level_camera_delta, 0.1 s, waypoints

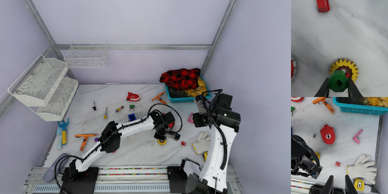R 271 592 322, -9 87 49, 98 0 18, 18. L 127 827 309, 29 95 -8, -40 4 -92, 28. Camera 883, 0 79 62, 100 -1 0

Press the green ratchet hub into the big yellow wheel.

R499500500500499501499 L488518496499523507472
